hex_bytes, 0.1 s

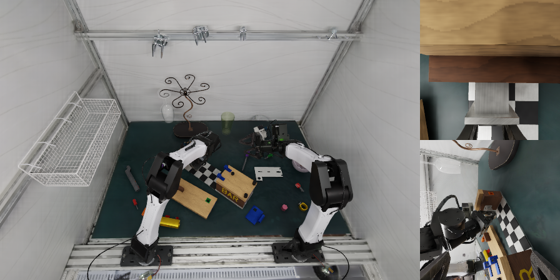R 177 719 566, -89 39 23, 41 91 6, 94. L -78 837 543, -37 89 27, 60 0 80, 26. Camera 887, 1 76 65, 100 -1 0

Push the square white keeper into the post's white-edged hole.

8008008008008008000008047FE801800800800FFF
